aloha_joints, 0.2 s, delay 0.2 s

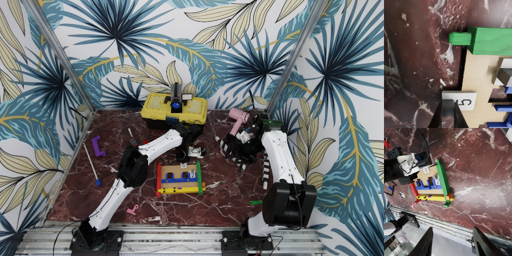R joints -5 88 82 -83 -29 5, 273 -244 204, 4 49 -87, -16 -86 -49, 47. L joints -43 147 133 -76 -1 41, 359 -30 27, 0 2 -100, -100 -8 0, 13. Camera -109 -63 898, 62 -1 -79, 0 -100 2
[-0.756, 2.558, 2.313, -1.327, -0.015, 0.720, 0.14, -0.085, 1.537, 1.435, -1.449, -0.509, 0.090, 0.52]

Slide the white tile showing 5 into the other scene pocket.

[-0.784, 2.484, 2.194, -1.246, -0.011, 0.710, 0.00, -0.085, 1.537, 1.435, -1.449, -0.509, 0.090, 0.53]
